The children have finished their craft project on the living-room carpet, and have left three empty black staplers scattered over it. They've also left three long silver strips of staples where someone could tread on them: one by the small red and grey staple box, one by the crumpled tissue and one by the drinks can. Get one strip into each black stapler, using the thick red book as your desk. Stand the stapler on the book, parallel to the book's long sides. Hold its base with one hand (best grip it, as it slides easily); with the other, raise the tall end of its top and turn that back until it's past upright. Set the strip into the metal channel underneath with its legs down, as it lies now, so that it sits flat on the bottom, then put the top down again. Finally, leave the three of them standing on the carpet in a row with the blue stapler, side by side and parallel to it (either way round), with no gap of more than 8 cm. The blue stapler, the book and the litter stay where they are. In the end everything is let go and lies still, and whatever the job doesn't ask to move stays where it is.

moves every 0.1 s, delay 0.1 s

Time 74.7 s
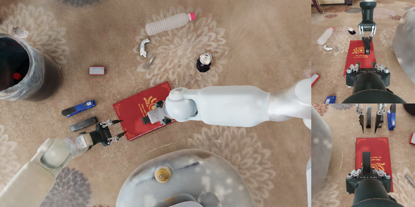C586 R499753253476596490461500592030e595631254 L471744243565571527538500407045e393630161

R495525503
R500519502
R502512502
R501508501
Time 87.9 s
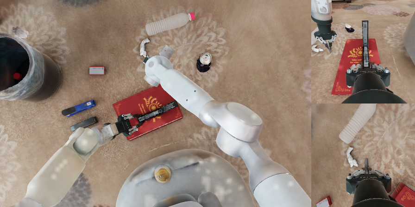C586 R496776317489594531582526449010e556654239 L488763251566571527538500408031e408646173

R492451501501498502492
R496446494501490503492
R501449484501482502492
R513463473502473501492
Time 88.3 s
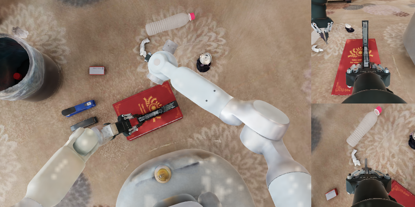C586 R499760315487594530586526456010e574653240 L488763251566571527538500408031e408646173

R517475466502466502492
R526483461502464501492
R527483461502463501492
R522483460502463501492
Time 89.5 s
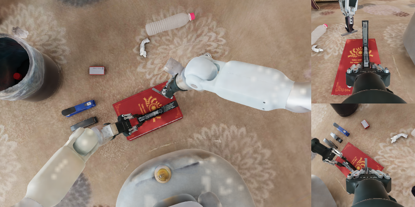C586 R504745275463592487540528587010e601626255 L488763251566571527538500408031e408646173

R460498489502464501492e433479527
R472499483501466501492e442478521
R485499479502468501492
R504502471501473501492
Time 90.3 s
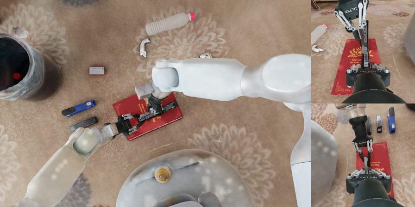C586 R494748255480591464462527589010e574618265 L488763251566571527538500408031e408646173

R502514498
R500507502
R499502501
R498499501
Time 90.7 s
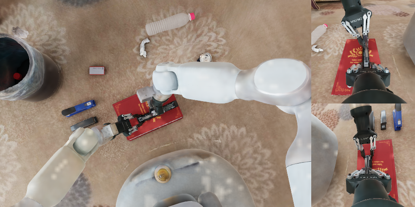C586 R496753253482591463460528587010e572621264 L488763251566571527538500408031e408646173

R498498500
R498498500
R498498500
R498499500
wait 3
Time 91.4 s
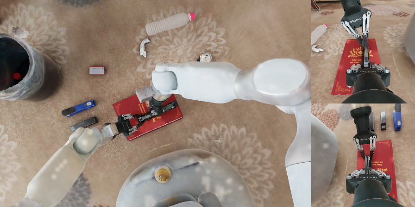C586 R495753253482591463460528587010e572621264 L488763251566571527538500408031e408646173

hold
R499501500
R499502500
R498503500
R499504500
R499503499
R500503499
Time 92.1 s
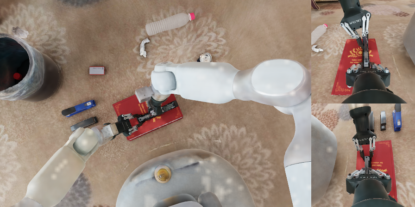C586 R495754253481591463460528587010e571622264 L488763251566571527538500408031e408646173

R500504500
R500504500
R501503500
hold
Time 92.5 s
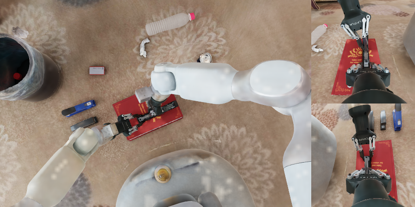C586 R494755253481591463460528587010e571622264 L488763251566571527538500408031e408646173

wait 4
R500500500500501500514
R500500500500501500508
R500500500500500500505
R499501503
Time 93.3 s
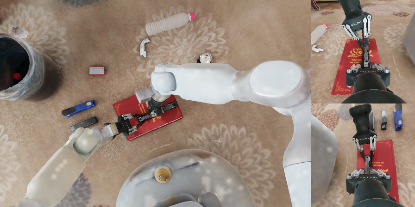C586 R495755253482591462460528587016e571622263 L488763251566571527538500408031e408646173

R499501503
R499500502
R500494502502501501500
R500487503
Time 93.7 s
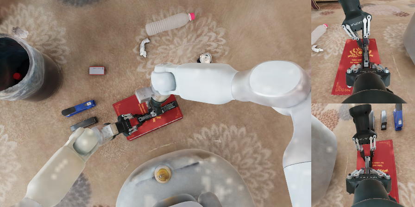C586 R495755253481591463460528587015e572622264 L488763251566571527538500408031e408646173

R502471503505501503500
R503461502509501505500
R511448499511500508500
R515439499513500510500
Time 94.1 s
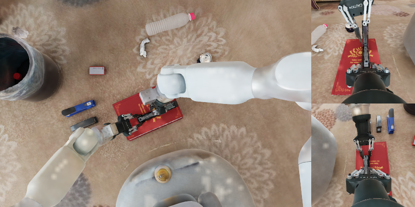C586 R497744256476594474461516591016e583614265 L488763251566571527538500408031e408646173

R531451506509500509500
R543466509504499508500
R553488517501501506495
R552500517498501505495e545494477
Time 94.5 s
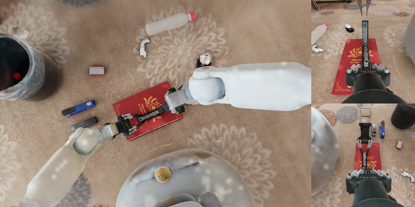C586 R511727261464592485461499592015e607601261 L488763251566571527538500408031e408646173

R539516513498501502500e524506485
R525526512
R512522505
R508517503
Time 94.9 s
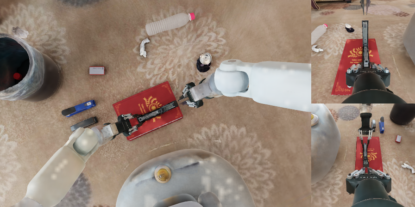C586 R524733266461591484461500592011e616602256 L488763251566571527538500408031e408646173

R503508501
R502503500
R500500500
hold
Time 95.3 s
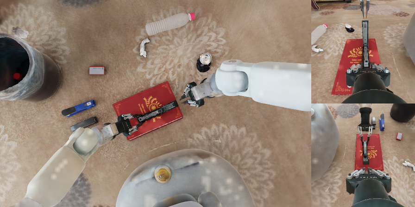C586 R526736267461591484462500592011e615604256 L488763251566571527538500408031e408646173

hold
R492502496
R485504492
R470499486500499499500
R459493481501499498500
R442491471501498498500
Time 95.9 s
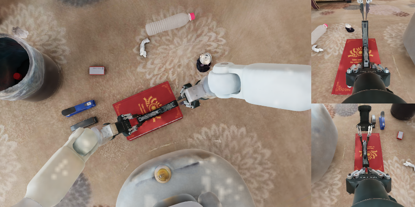C586 R523738267465592486463500593010e612605258 L488763251566571527538500408031e408646173

R500500500500500500500
R500500500500500500500
R494502497501500497500
R495498500
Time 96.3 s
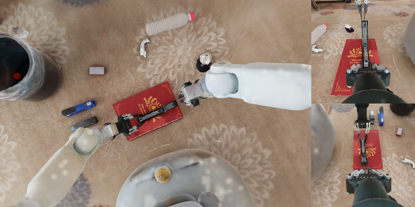C586 R523739268469594488465500593010e611605258 L489763251566570527538500407031e408647173

hold
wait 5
R500505498498499503500
R501510496497498507500
R503512495497498506500
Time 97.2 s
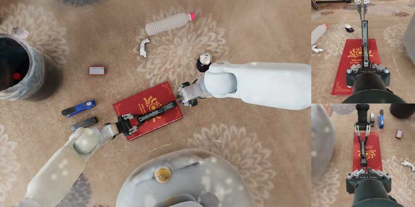C586 R522739268465593487463499593010e611606258 L489763251566570527538500407031e408647173

R502509495497498505500
R490497493498499502500
R483488492500500498500
R465481485502499497500
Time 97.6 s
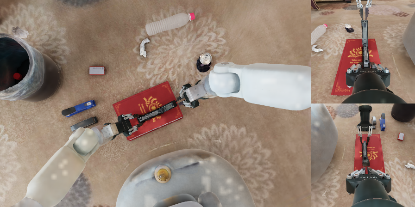C586 R521740265461591483461500592010e610608258 L489763251566570527538500407031e408647173

R457483481502499496500
R452492476502499496500e469513510
R452501478502499496500e463519509
R456514476501499496500
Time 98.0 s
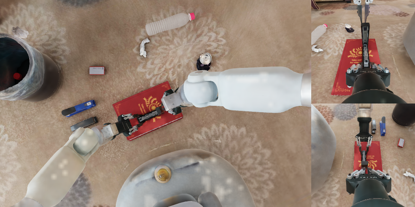C586 R504736259468594487461499592010e600610262 L489763251566570527538500407031e408647173

R459523481502500495500
R471529486502501495500
R478528490501500496500
R489523496501501497500e471507501
